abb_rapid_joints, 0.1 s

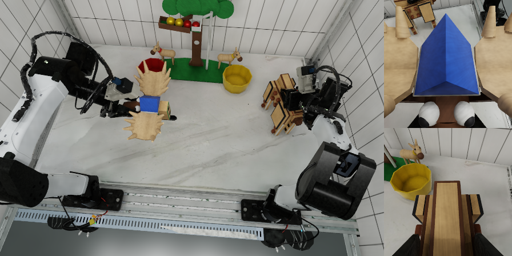R joints -20 79 47 -3 -31 -19, 395 -361 180, 83 23 -50, 26 -97 -2, 56. L joints -7 72 74 -76 53 82, 217 141 281, 6 -81 -58, -99 3 -14, 41. Camera -147 -41 847, 48 3 -88, 7 -100 1
T_ROB_R: MoveAbsJ [-20.4,79.2,47.3,-3.3,-30.7,-19.3], vmax, fine, tool0;
T_ROB_R: g_MoveTo 56.4;
T_ROB_L: MoveAbsJ [-6.5,72.5,74.2,-75.7,53.0,81.5], vmax, fine, tool0;
T_ROB_L: g_MoveTo 40.7;

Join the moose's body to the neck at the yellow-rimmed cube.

T_ROB_R: MoveAbsJ [-20.0,78.5,46.9,-2.6,-29.2,-19.1], vmax, fine, tool0;
T_ROB_R: g_MoveTo 55.6;
T_ROB_L: g_MoveTo 0.0;
